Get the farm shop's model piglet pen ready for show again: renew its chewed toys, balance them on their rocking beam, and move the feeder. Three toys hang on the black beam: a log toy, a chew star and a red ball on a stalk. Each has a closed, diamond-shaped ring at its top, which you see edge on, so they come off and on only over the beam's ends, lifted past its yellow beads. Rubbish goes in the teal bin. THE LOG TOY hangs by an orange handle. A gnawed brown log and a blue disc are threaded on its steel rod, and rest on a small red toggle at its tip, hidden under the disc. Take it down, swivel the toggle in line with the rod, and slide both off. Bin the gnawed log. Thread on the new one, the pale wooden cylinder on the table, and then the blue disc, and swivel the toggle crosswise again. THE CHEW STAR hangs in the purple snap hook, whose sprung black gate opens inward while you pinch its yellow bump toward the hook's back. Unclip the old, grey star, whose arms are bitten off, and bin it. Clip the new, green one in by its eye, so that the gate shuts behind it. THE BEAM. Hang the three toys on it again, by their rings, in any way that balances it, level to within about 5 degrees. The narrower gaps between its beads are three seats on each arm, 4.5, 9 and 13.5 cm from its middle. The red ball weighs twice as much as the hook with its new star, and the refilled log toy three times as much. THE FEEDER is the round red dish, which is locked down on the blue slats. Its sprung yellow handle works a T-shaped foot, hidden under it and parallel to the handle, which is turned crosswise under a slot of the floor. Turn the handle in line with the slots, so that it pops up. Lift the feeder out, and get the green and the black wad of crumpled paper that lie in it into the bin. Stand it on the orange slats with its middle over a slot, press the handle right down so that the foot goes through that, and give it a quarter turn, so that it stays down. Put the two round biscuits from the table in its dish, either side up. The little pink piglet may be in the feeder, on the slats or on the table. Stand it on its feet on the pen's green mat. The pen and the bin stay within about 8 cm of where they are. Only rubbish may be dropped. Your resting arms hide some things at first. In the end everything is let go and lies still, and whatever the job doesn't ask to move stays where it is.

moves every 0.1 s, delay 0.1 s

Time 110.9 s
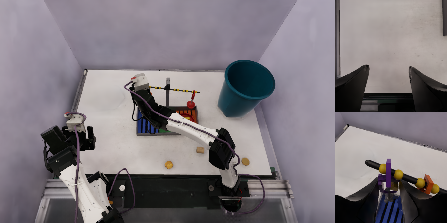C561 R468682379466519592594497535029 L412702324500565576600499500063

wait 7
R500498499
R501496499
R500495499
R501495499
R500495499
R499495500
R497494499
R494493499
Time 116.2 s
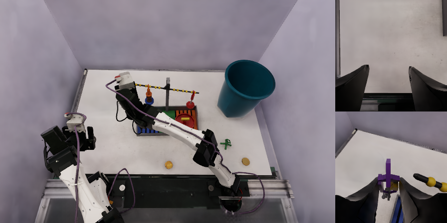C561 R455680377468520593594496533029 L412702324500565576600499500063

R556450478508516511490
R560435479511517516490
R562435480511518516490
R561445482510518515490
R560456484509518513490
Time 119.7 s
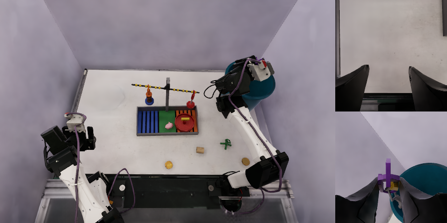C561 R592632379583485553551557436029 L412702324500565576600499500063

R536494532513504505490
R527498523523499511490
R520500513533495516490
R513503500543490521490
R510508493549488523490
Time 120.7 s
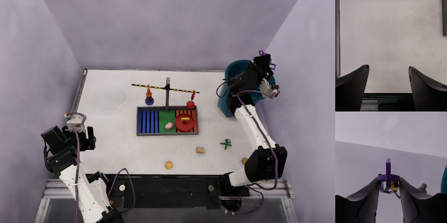C561 R608639385589485543514599505029 L412702324500565576600499500063

R504510496549489522490
R503506498537491516490
R502508501524493510490
R502508503513495505490
R501508504505497502490
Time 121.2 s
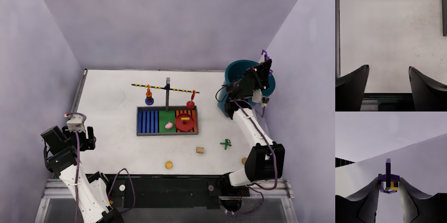C561 R609642384589484543491586550029 L412702324500565576600499500063

R501507503
R501507504
R501507504
R501507504
R501507504
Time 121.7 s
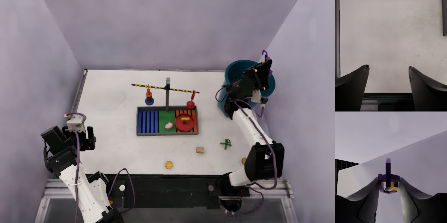C561 R609642384588484544488583555029 L412702324500565576600499500063

R501506503
R500504502
hold
hold
hold
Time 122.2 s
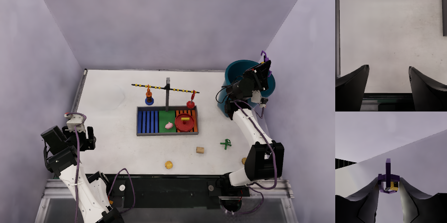C561 R609644385588484545488584553029 L412702324500565576600499500063

hold
R500499500493502497490
R500500500485503493490
R499495499471506486490
R499490498459508480490
R498481497451509475490
R496469494449509472490
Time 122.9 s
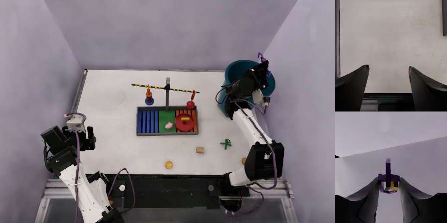C561 R609647387588485546500595530029 L412702324500565576600499500063

R486477487452502472490
R478493481453495473490
R465517475454485474490
R458536471454478475490
R455551470453475475490
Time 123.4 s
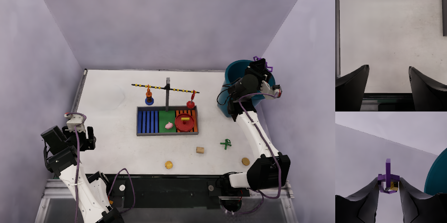C561 R605642384583485553526595485029 L412702324500565576600499500063

R453556471454473476490
R453557471455472475490
R454559470456471475490
R455560468457470475490
R456560465458470475490
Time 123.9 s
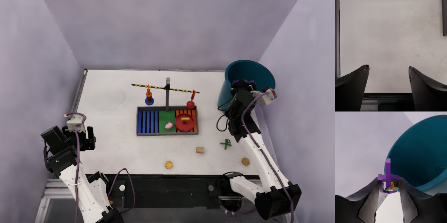C561 R586661372555503584562566457029 L412702324500565576600499500063

R457560464460469474490
R459560462461469474490
R460558461462468474490
R461555461464468475490
R461551461465467476490
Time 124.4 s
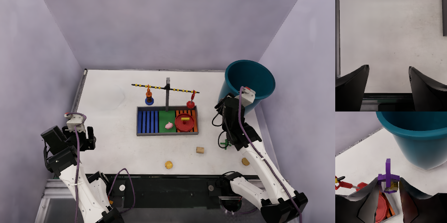C561 R568682361523535591590527466029 L412702324500565576600499500063

R462547462467467477490
R461543464468466478490
R461539465470465479490
R460537465471465481490
R460537465472464482490
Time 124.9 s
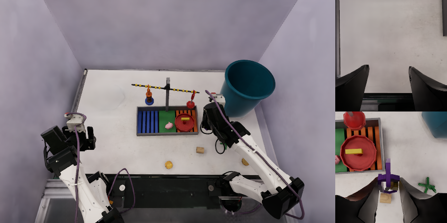C561 R552704348500569572600496503029 L412702324500565576600499500063

R459538465471464483490
R459538466471464483490
R459538466470464484490
R459538465470464485490
R458538466470465487490
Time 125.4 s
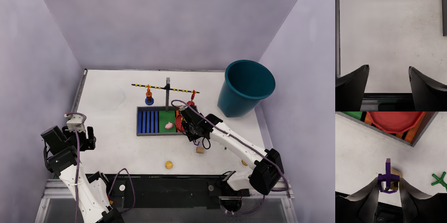C561 R535724334493594535587489548029 L412702324500565576600499500063

R457538468470466488490
R464537477478473491490
R472536485485480494490
R486529492493488497490
R491523501499493500490
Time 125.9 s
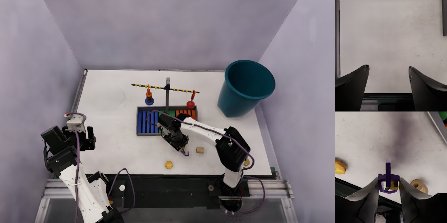C561 R521743324500600499566501575029 L412702324500565576600499500063

R495516503502495500490
R501514501502496499490
R503509500501497498490
R503505499501497497490
R502501501501497498490
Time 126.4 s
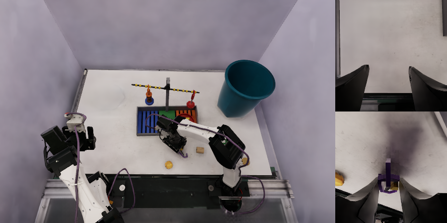C561 R520749324500600498564502577029 L412702324500565576600499500063

R502500500501497498490
R502499500501497498490
R503499500501497498490
R503499500501497498490
R502499500501498498490
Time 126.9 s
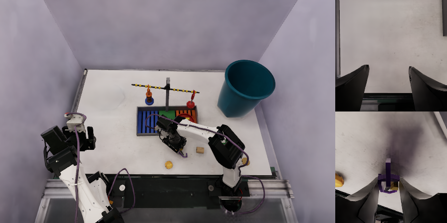C561 R520750324500600498563502577029 L412702324500565576600499500063

hold
hold
R502500501
hold
hold
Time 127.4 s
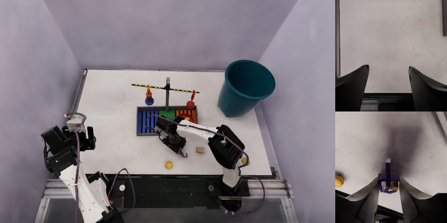C561 R520750324500600499562501579029 L412702324500565576600499500063

hold
hold
hold
R500499499500500500530
R500499499500500500530
R500499500500500500528
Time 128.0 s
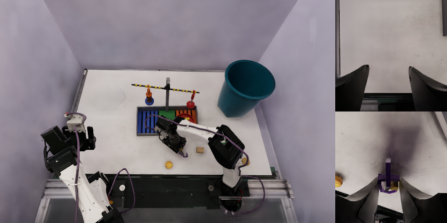C561 R520750324501600499562500579042 L412702324500565576600499500063

hold
hold
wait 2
R501492499499500499500
R503485497
R499470503503501500500
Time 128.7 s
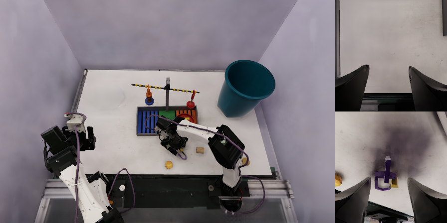C561 R521749323502600498562500579058 L412702324500565576600499500063

R493457510507501503500
R478442528521502511500
R466432542533504519500
R459425550542507524500
R453422555546509529500
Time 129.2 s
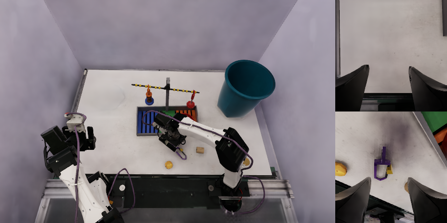C561 R517736329497599512561492579058 L412702324500565576600499500063

R450420559546512532500
R449419561546514534500
R450416561544516536500
R450412560544518539500
R453410557542519542500
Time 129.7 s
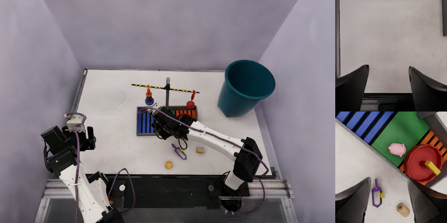C561 R502715346474578557572476565058 L412702324500565576600499500063

R456407555540520544500
R461412550536519543500
R466417545532518542500
R473437534524514533500
R479457526516510525500
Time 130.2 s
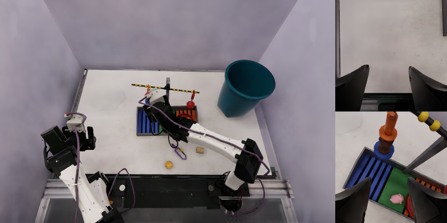C561 R488691362465536586589484543058 L412702324500565576600499500063

R486471516510507518500
R490473511507505514500
R493472507507503513500
R494472506506503512500
R494474505506502512500
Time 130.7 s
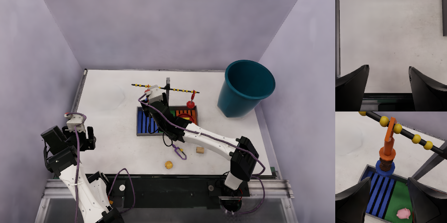C561 R485689366467527591592489537058 L412702324500565576600499500063

R494476505505502511500
R494478504505501510500
R496482503504501508500
R497489502502500505500
R499495501
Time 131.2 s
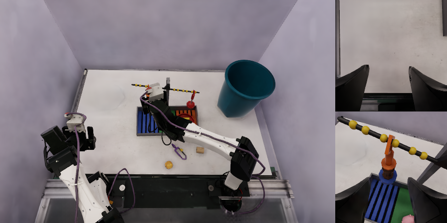C561 R484683368467520592594496535058 L412702324500565576600499500063

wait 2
R501502499
R501502499
R501502499
R501502499
R501502500
R501502500
R501502499
R500502499
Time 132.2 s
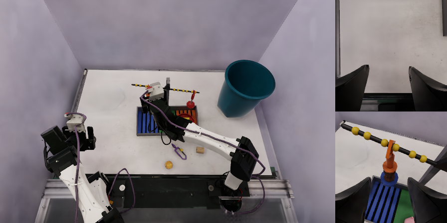C561 R483682368467519592594497535058 L412702324500565576600499500063

R500502499
hold
hold
hold
R498501506500500500476
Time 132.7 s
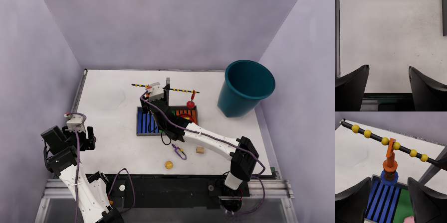C561 R483682368466520592594497535058 L412702324500565576600499500063

R495501512500499500476
R492502522500499500482
R489505532
R490510534
R492513530500501497500
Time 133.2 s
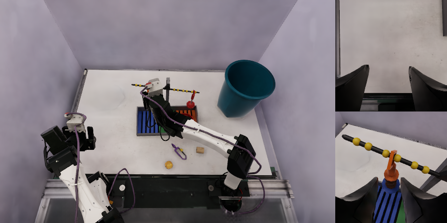C561 R481681373465518592593499536034 L412702324500565576600499500063

R494510518
R496506509
R498502505
R498502504
R499502505
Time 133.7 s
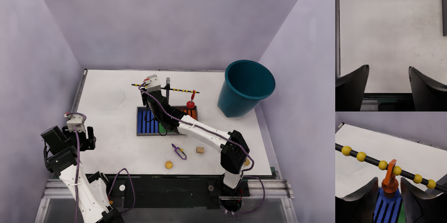C561 R480683378466520592594498535034 L412702324500565576600499500063

R499502504
R499502504
R499503504
R499501503
hold
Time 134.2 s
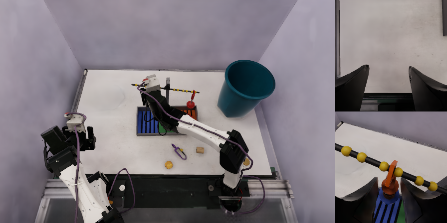C561 R479684379466520592594496535034 L412702324500565576600499500063

R500497501
R500496500
R500497500
R500498500
R500498500
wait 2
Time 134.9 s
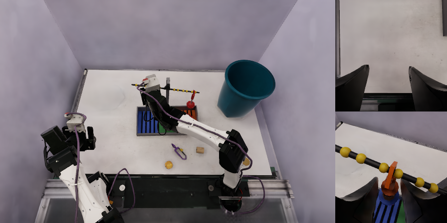C561 R479684379466520592594496535034 L412702324500565576600499500063

hold
R501500499499500501466
R501500499499500501466
R500500499499500501477
R500500498500500500486
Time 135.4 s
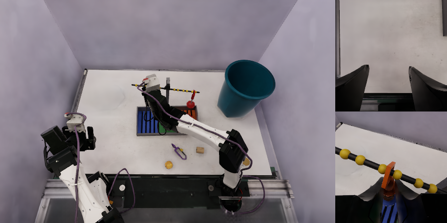C561 R479684379466519592594496535015 L412702324500565576600499500063

R500500499500500500486
R500500499500500500486
R500501499
R500502499
R501500499
R501497499
R501496499
R502495499
R502495499
R501495499
R502495499
R502495499
R499494499
R496493498
R496494499
R497497499
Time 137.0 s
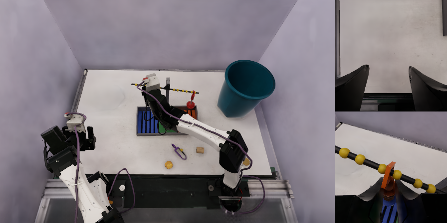C561 R479683379467520592594496535015 L412702324500565576600499500063

hold
hold
R498500500
R498500500
R498499501
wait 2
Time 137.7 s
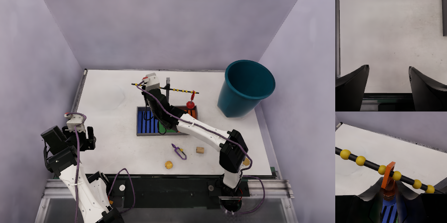C561 R479682379467520592594496535015 L412702324500565576600499500063

hold
R499503501
R499503501
R499503500
R499502500
hold
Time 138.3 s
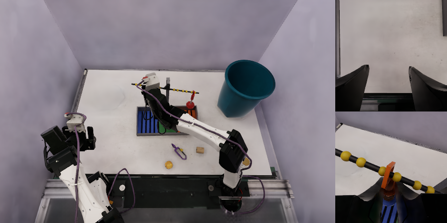C561 R479682380467520592594496535015 L412702324500565576600499500063

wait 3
R501499502
R503499504
R503499504
R503499504
R502499502
R501499502
R502499502
R502499502
R499499501
R496498501
R496498500
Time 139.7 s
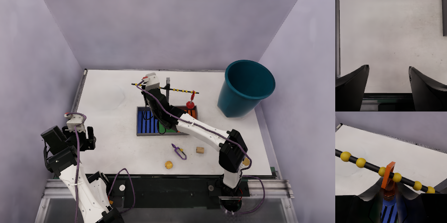C561 R479682380467519592594496534015 L412702324500565576600499500063

R496498500
R497499499
R497499500
R497499500
R497498500
R497499500
R497498500
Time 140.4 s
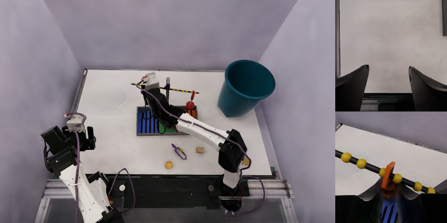C561 R479682380467520592594496534015 L412702324500565576600499500063

R498499500
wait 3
R497499499
R494500498
R492499498
R490498499
R489498499
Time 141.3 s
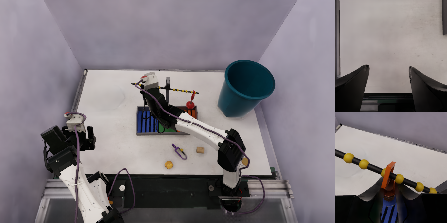C561 R478682381468519593594496533015 L412702324500565576600499500063

R488497498
R489495498
R492496497
R492498497
R493498497
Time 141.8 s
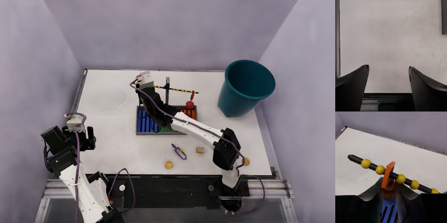C561 R472681381466519592593497535015 L412702324500565576600499500063

R493496498
R493496497
R494501497
R496502497498501498490
R498503498497502497490
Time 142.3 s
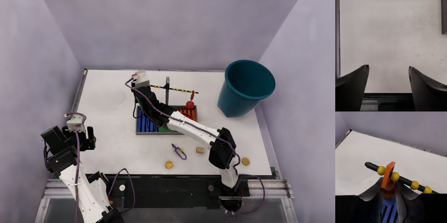C561 R468678381465517592593498536015 L412702324500565576600499500063

R499503498497502497490
R498502498498502497490
R497500498499502498490
R496499498
R496498498
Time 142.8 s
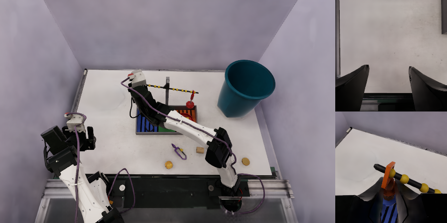C561 R465679381465519592593497537015 L412702324500565576600499500063

R498500497499503498490
R498502497498503498490
R502503498498503498490
R503502498498502498490
R505501498
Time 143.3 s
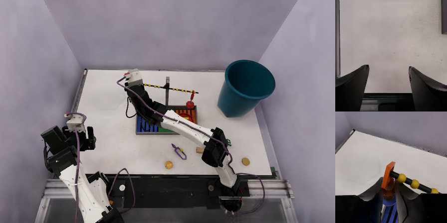C561 R462677380464518592593497537015 L412702324500565576600499500063

R505501498499502498490
R505501498
R505501498
R505502499
R505501499
R504501498
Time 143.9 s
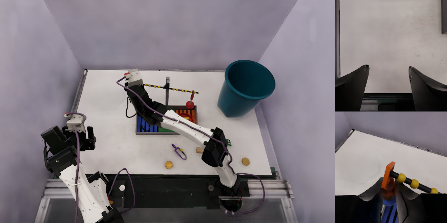C561 R462677380465519592593497536015 L412702324500565576600499500063

R503501498
R502499498
R501498498
R501498499
R501498499
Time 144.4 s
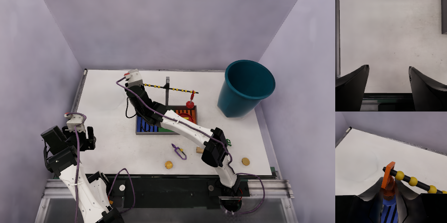C561 R463678380467520592594496535015 L412702324500565576600499500063

R501497499
R501498499
R501498500
R501498500
R501498499
R501498500
R497498500 L500500500500500500460
R494498500 L500500500500500500460
R490498501499500500490 L500500500499500500460
R486498502499501499490 L500500500500500500474
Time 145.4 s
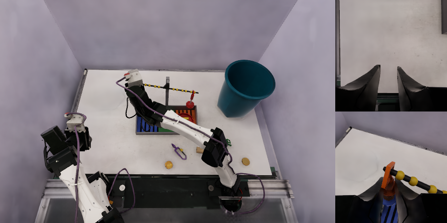C561 R463678380467520592594496535015 L412702324500565576600499500025

R477498502499501501490 L500500500500500500479
R468498503500501503490 L500499500500500501492
R476491491498500513490
R489489480495500519490
R510491464490500526490
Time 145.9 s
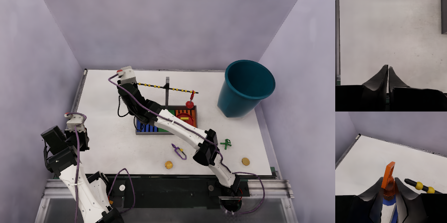C561 R455672379465518592593500536015 L412702324500565576600499500000

R524477452489499535490
R534460443488498546490 L506498499500501498500
R537449440488497554490 L512497497500502496500
R536456443486496557490 L528491496501506493500
R534474448483494556490 L542486494501509490500
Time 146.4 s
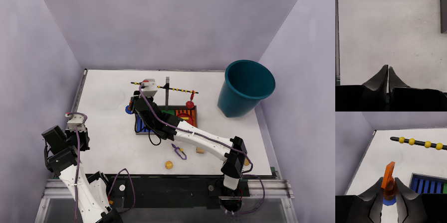C561 R466671361459520589588534532015 L413702324501565576600500499000

R532494454481492553490 L557478494503513488500
R530507458479490551490 L563474494504514486500
R531514464478488551490 L565474494504514485500
R533513469478487552490 L564474495504512485500
R536517476478485552490 L563472497504512485500
